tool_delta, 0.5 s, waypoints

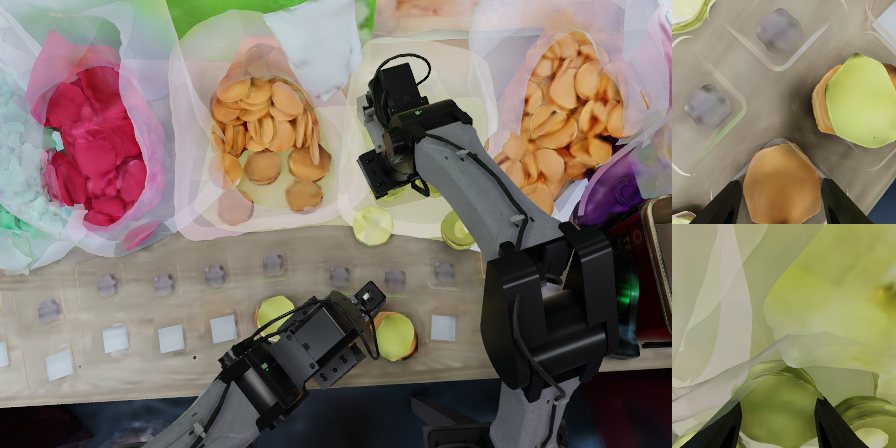R 80 734 288, -8 98 18, 90 0 43, 53. L -4 726 35, 32 91 26, 65 -1 -76, 60. Camera 761, -1 96 27, 100 1 0

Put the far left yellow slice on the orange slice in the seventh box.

R493496460500500497493 L514444458505500492499
